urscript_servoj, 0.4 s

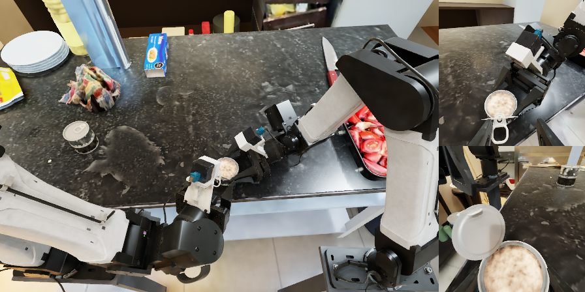R joints 28 123 46 12 -75 -62, 215 -9 24, -35 91 -23, 93 36 -3, 64. L joints -90 91 23 32 -60 -37, 144 7 97, 86 -42 -30, -41 -91 8, 50. Camera -80 -1 562, 56 3 -83, 3 -100 -1
servoj([0.4894, 2.1449, 0.8096, 0.2132, -1.3081, -1.0761]) # right
rq_move(83) # right
servoj([-1.5791, 1.5846, 0.3990, 0.5607, -1.0419, -0.6443]) # left
rq_move(120) # left

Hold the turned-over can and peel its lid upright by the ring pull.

servoj([0.5963, 2.1681, 0.9480, 0.2278, -1.2709, -0.9644]) # right
rq_move(193) # right
servoj([-1.6719, 1.3658, 0.6923, -0.5175, -0.9480, -1.1009]) # left
rq_move(49) # left
